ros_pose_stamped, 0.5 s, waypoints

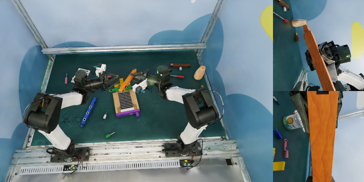R 363 -45 220, 38 92 -10, 29 -1 96, 18. L 345 43 227, 26 -97 -2, -13 -5 99, 40. Camera -196 -40 946, 54 -3 -84, -5 -100 0
right_pose: {position: {x: 0.3635, y: -0.0445, z: 0.2198}, orientation: {x: 0.243, y: 0.702, z: 0.668, w: 0.042}}
right_gripper: {position: 0.0178}
left_pose: {position: {x: 0.3452, y: 0.0430, z: 0.2271}, orientation: {x: 0.712, y: 0.044, z: 0.138, w: 0.687}}
left_gripper: {position: 0.0402}

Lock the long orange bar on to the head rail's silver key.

right_pose: {position: {x: 0.3964, y: -0.0161, z: 0.2453}, orientation: {x: 0.031, y: 0.670, z: 0.725, w: 0.158}}
right_gripper: {position: 0.0034}
left_pose: {position: {x: 0.3488, y: 0.0404, z: 0.2353}, orientation: {x: 0.707, y: 0.031, z: 0.152, w: 0.690}}
left_gripper: {position: 0.0405}
